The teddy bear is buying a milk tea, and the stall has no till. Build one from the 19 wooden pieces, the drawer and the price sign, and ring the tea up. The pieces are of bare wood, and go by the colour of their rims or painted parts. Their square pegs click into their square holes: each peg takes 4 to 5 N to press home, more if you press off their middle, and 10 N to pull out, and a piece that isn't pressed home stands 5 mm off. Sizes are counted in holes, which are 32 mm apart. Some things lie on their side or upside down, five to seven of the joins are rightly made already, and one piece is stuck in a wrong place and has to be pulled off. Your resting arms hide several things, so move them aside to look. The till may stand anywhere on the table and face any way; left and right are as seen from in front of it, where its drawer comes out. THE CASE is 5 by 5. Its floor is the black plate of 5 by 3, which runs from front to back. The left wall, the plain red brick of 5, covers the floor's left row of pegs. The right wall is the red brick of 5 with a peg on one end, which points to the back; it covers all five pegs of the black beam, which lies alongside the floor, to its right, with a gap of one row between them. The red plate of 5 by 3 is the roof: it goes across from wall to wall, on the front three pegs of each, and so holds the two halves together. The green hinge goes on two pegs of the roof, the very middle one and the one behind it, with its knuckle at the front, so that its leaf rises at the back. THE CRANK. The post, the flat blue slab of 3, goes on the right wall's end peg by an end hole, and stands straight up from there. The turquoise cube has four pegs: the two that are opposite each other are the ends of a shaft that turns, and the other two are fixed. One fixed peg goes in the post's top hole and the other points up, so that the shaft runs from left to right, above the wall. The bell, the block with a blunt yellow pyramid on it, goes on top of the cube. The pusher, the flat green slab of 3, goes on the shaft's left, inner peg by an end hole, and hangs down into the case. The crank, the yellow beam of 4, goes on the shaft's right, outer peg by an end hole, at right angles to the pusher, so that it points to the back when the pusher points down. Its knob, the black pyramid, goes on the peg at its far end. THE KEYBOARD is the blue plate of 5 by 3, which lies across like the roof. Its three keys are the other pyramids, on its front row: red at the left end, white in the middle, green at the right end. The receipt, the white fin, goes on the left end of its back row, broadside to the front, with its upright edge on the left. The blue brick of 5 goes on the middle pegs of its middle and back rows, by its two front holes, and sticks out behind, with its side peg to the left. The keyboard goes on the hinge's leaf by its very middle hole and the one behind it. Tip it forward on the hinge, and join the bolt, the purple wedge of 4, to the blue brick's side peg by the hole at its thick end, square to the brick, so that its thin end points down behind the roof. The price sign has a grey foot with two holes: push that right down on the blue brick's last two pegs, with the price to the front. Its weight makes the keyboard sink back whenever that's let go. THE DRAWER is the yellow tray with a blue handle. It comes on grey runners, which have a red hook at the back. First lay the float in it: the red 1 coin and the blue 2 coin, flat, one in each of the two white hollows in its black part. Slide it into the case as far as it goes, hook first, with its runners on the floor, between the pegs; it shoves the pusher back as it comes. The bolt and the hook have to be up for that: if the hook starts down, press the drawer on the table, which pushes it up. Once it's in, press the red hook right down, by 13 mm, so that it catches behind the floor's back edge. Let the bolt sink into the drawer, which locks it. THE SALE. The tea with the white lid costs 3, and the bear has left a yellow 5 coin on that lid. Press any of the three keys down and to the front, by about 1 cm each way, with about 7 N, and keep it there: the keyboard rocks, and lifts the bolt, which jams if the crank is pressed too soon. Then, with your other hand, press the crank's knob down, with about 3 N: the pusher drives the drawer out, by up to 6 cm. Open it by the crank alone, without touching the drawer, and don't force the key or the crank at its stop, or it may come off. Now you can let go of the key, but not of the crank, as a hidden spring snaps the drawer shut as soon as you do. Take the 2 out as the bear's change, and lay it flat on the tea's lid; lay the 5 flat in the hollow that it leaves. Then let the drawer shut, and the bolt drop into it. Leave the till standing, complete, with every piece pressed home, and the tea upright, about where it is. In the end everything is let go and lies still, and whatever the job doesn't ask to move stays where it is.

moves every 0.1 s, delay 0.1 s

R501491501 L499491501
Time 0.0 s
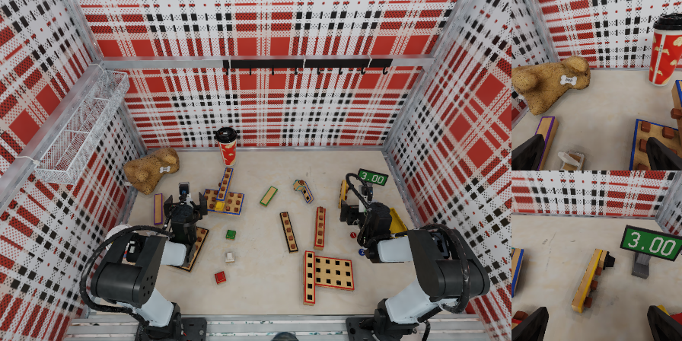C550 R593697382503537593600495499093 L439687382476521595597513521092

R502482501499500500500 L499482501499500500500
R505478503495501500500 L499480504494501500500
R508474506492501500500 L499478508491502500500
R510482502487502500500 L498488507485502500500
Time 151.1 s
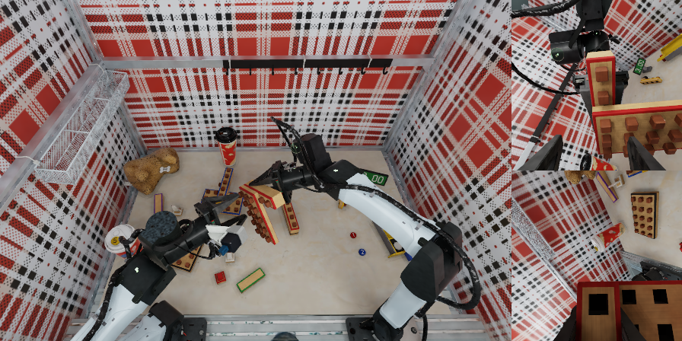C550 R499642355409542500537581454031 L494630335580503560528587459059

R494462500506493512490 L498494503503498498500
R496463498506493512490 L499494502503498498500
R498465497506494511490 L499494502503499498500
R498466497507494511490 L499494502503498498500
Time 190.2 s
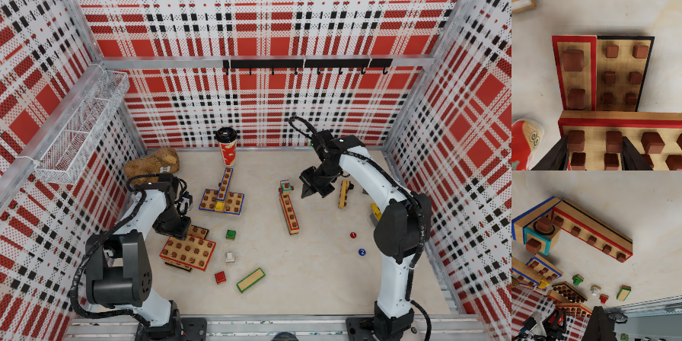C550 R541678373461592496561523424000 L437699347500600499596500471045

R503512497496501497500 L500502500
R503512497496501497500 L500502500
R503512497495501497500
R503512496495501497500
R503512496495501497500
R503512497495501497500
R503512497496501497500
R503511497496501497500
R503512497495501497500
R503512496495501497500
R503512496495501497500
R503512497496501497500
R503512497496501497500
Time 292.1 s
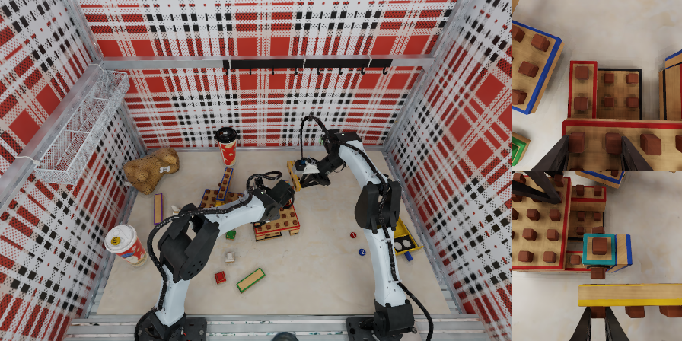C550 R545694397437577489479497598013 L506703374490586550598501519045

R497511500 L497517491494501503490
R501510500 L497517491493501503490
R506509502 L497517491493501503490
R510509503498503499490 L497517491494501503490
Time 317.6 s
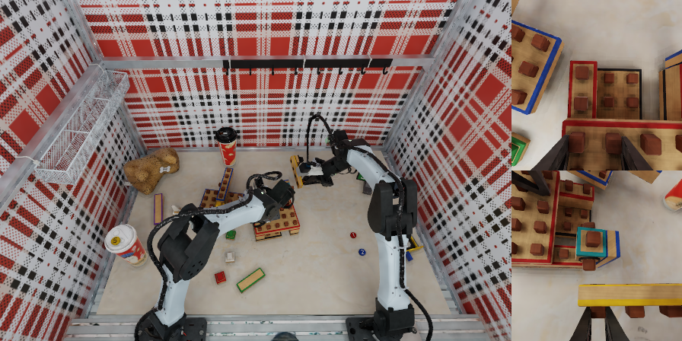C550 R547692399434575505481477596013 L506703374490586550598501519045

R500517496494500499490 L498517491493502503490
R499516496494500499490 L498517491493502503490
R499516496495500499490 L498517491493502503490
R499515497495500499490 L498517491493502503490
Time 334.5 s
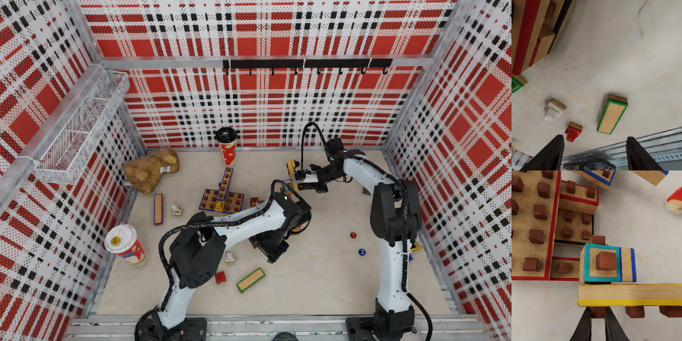C550 R543696397433574510483472594013 L507701330475596492567511427056

R496500500 L495515475484512502500
R497501501 L497511480487510501500
R498501501 L500510486491507500500
R498500501 L501509490493504500500
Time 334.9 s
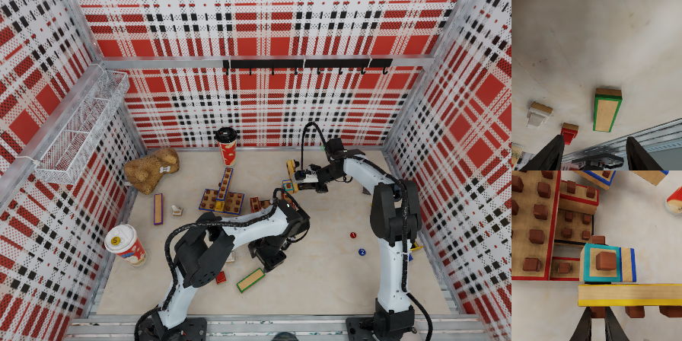C550 R543696397433574510483472594013 L505705326471595485560505420056

R498500501 L502508492495503499500
R498500501 L502507493495502499500
R498500501 L501507493496501500500
R498500501 L501507494496501500500
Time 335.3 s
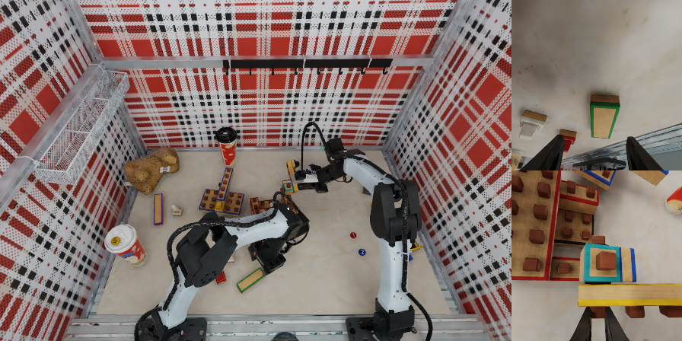C550 R543696397433574510483472594013 L505708325471594484558504419056

R498500501 L501506494496501500500
R498500501 L501503494496501500500
R498500501 L501500494496501500500
R498500501 L501498494496501500500
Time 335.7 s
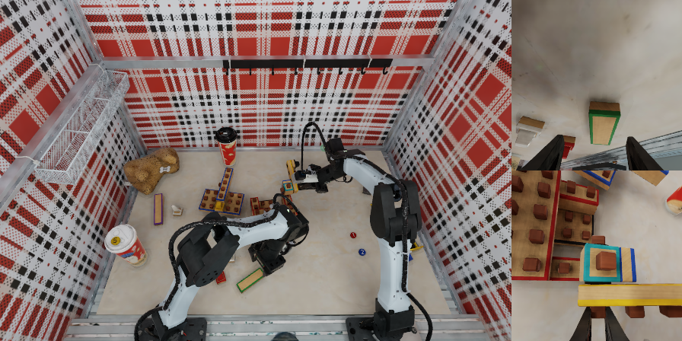C550 R543696397433574510483472594013 L505711325472595484558504419056

R498500501 L500498493495501501500
L500498494496501501500
L499498494496501501500
L499496495497501501500
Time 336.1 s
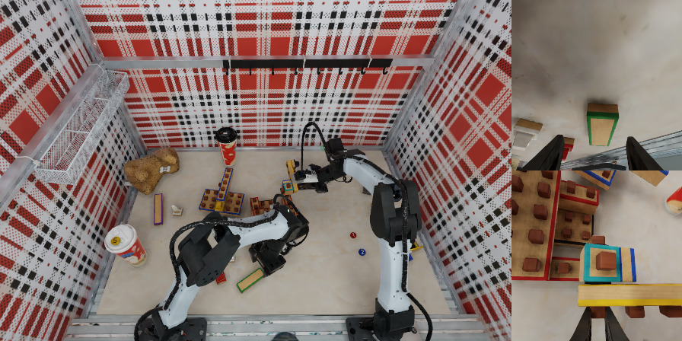C550 R542696397433574510482471594013 L505711325472594483558503419056

L500496495497501501500
L500496495497501501500
L500496495497501501500
L499496495497500501500
L499496495
L499496496
L499496496
L499496496
L499496497
L499496497
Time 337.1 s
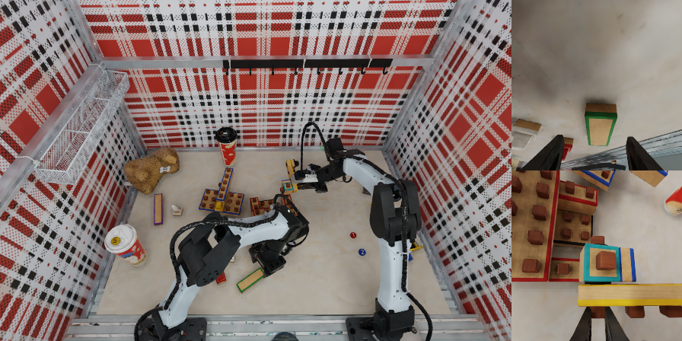C550 R542696397433574510482471594013 L505711324472594482558502419056

L500496497
L501496498
L501496499
L501497499
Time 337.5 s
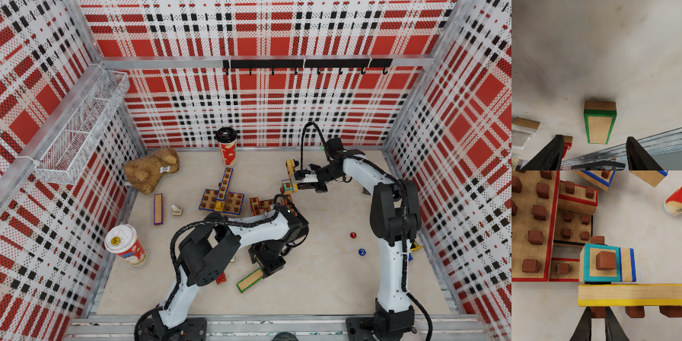C550 R542696397433574510482471594013 L505711324471594481558502419056

L501497499
L501497499
L501497499
L501497499
L502501498499501500493
L502505497499501499493
L502509498
L501511499
L501513499
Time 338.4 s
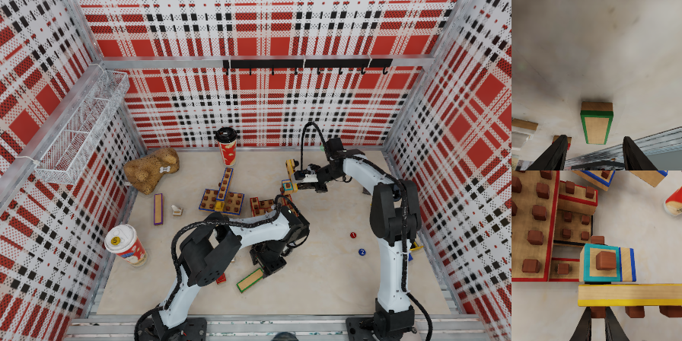C550 R542696397433574510482471594013 L505712323471594481558501418050

L500514499
L500511500
L500511500
L500510500
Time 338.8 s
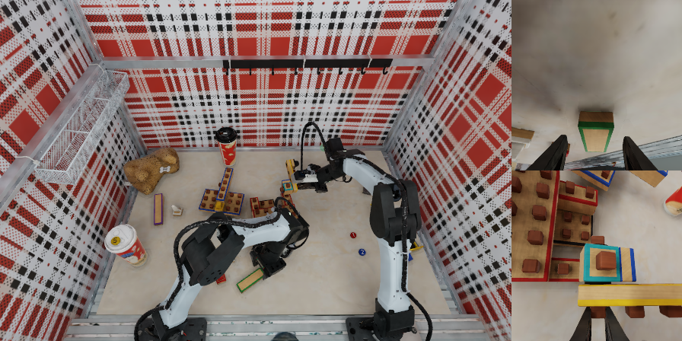C550 R542696397433574510482471594013 L505714323471594480558501418050

L500510499
L500510499
L500508500
L500507500
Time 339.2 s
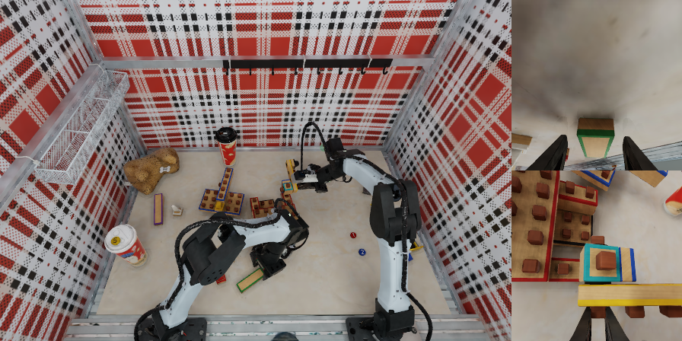C550 R542696397433574510482471594013 L505716323471594480558501418050

L500505499
L499505499
L499504499
L499504499
L499504499
L499504499
L499504499
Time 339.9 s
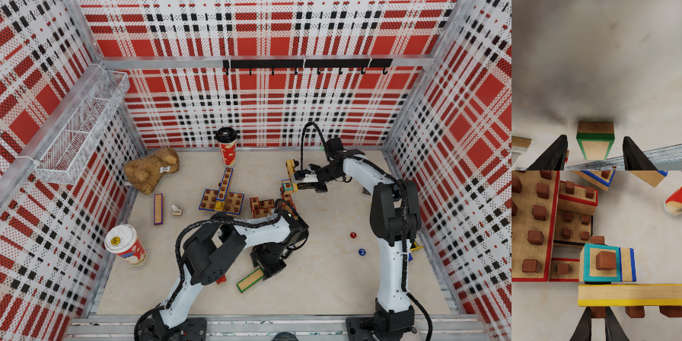C550 R542696397433574510482471594013 L505716323471594480558501418050

L499503499
L500502500
hold
hold
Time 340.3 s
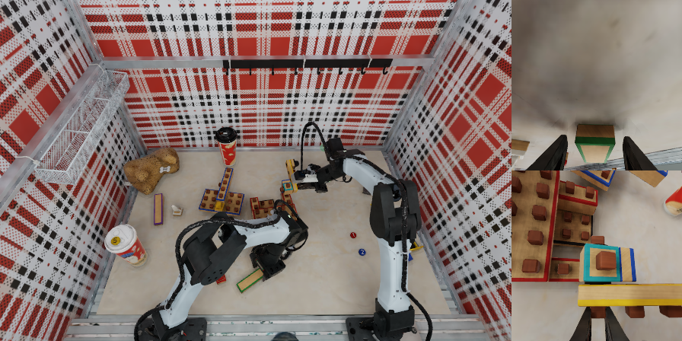C550 R542696397433574510482471594013 L505717323471594480558500418050

hold
hold
L500500500500500500467
L500500500500500500467
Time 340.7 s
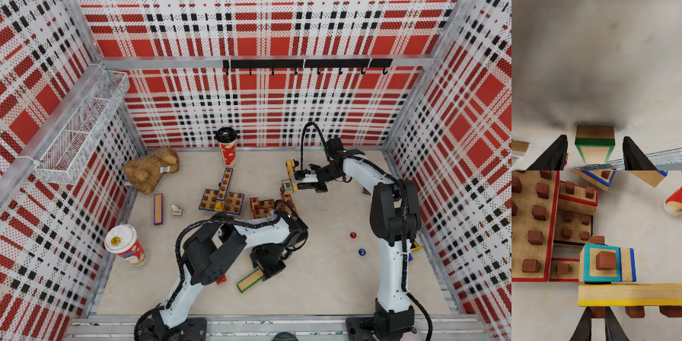C550 R542696397433574510482471594013 L505717323472594480557500418042

L500500500500500500484
L500500500500500500488
L500500500500500500488
L500500500500500500488
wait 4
L500490500
L501481500
L499463501500500498490
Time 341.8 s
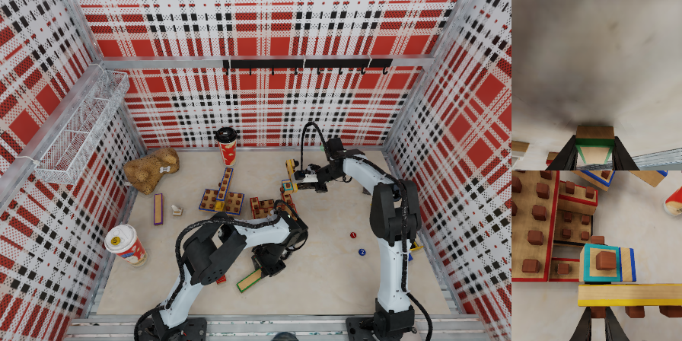C550 R542696397433573510482471594013 L505717323471594480557500418030

L498445502500499495490
L495433503500498487490
L492426503500498480490
L494436509500497476490
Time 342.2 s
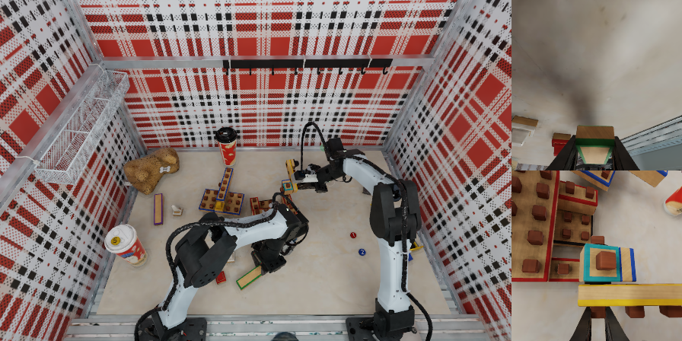C550 R542696397433573510482471594013 L505703324481596480558495419030

L499451512500499475490
L506466515500501475490
L512474518501502475490
L518472525504503472490
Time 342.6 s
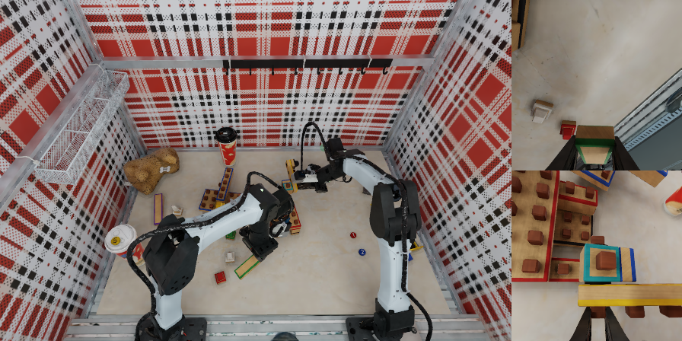C550 R542696397433573510482471594013 L504691328501598480558483420031

L521468530507503470490
L523464534510504469490
L524460537512504469490
L523456539515505469490
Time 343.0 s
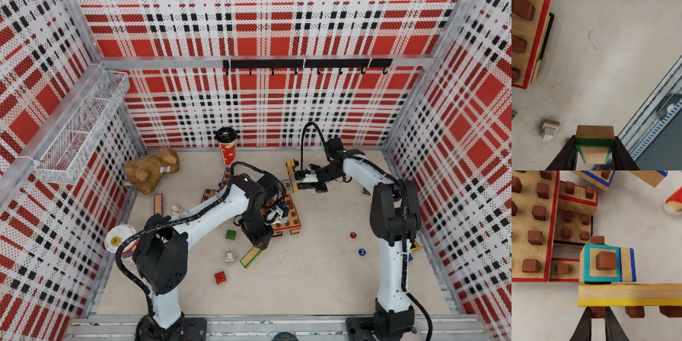C550 R542696397433573510482471594013 L507687336523596482553472420031

L523451542517505468490
L520447543520506468490
L519444544521506469490
L517443545523507470490
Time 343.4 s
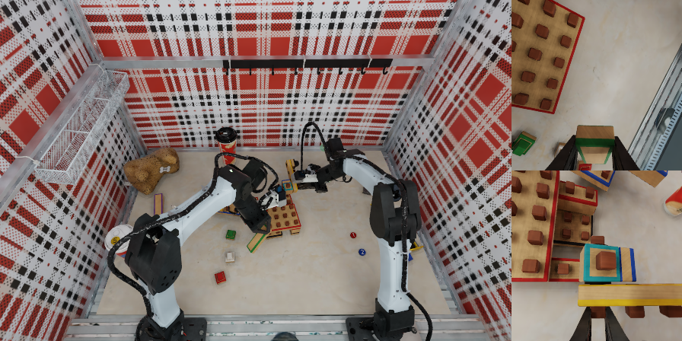C550 R542696397433573510482471594013 L510680347544589490544468416031

L515442545525507471490
L512443545526507472490
L510443545528507473490
L508444546530508474490
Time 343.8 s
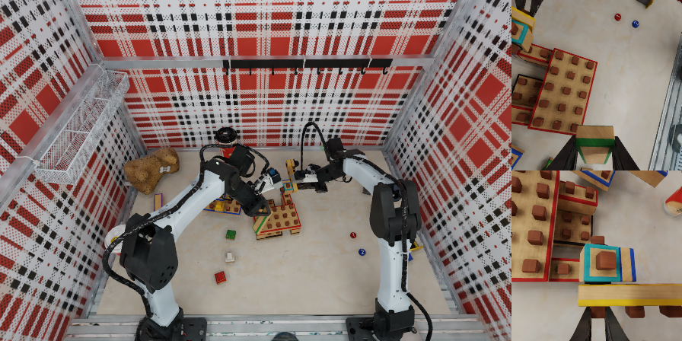C550 R542696397433573510482471594013 L511672360564577502534474410031

L507446547531508475490
L505453548532509476490
L504461549533509477490
L503479548531508480490
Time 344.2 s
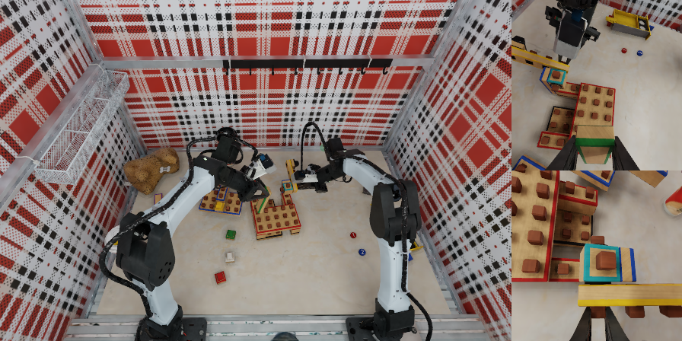C550 R542696397433573510482471594013 L511664372576564514527488405031

L503497546529508483490
L504502537524507487490
L505506532522506489490
L505507528521505489490
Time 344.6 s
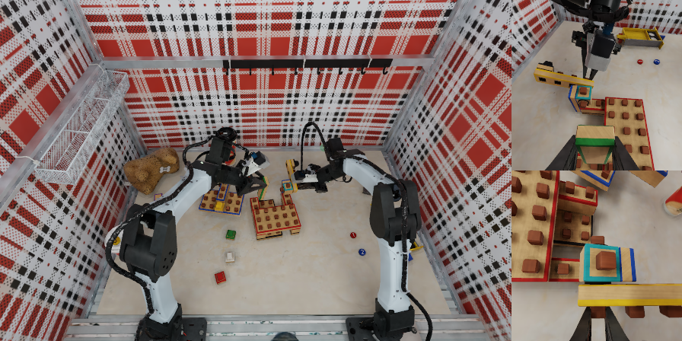C550 R542696397433573510482471594013 L510670383583552520523502403031

L505512526520505490490
L503519524519504491490
L503521522519504491490
L503518519519504491490
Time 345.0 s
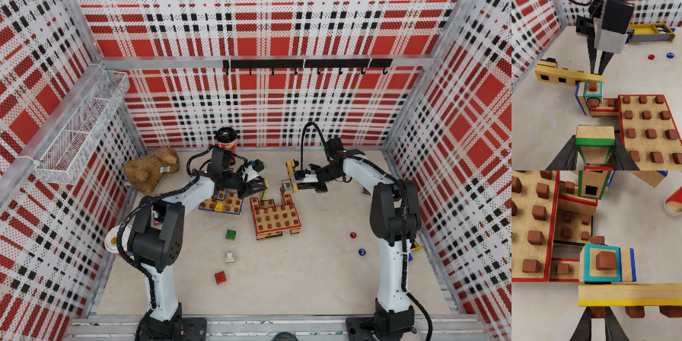C550 R542696397433573510482471594013 L510681388586546522520510403031

L506512518519503491490
L508506515518503492490
L510500513517503493490
L510498511515502494490
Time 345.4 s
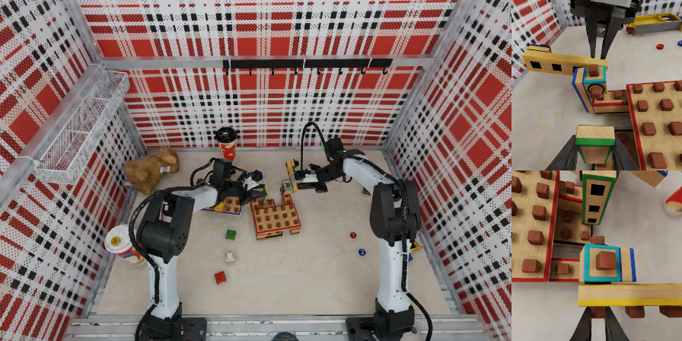C550 R542696397433573510482471594013 L511692390588540524519517403031

L507500509512501495490
L508500507509501497490
L510495507507501497490
L512489508507500497490
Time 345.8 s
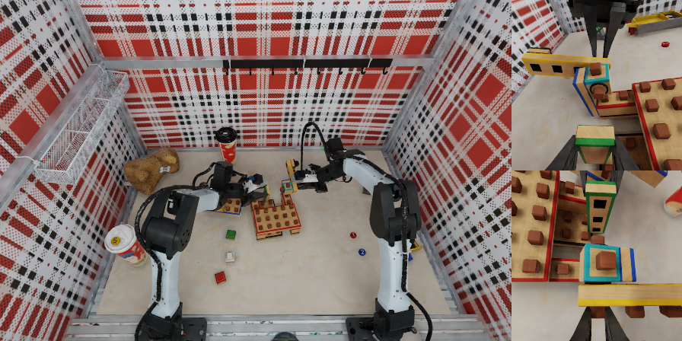C550 R542696397433573510482471594013 L513694391590536526518524404031

L513489508506500498490
L516489509506500498490
L519489509507500498490
L518489508507501498490
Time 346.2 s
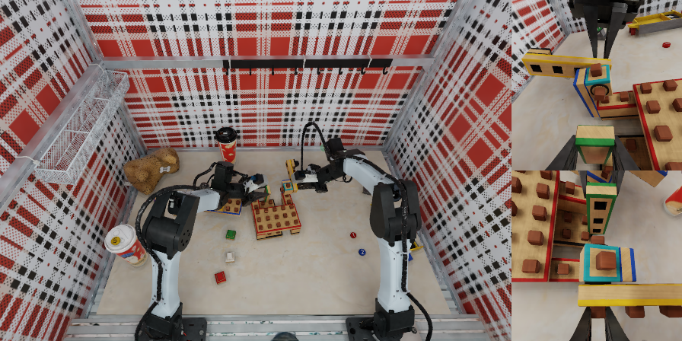C550 R542696397433573510483471594013 L513694392590536526519523405031

L517489507507501497490
R498500499 L516489506507501497490
R498500499 L515489506507502497490
R498500499 L515489506507502497490
